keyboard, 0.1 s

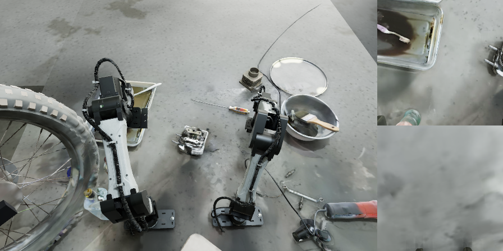R 318 955 587, 4 100 4, 96 -2 -29, 31. L -210 653 460, -1 88 48, 100 0 0, 94. Camera 968, 0 83 56, 100 1 0

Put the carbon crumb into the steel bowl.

R> a1 r16
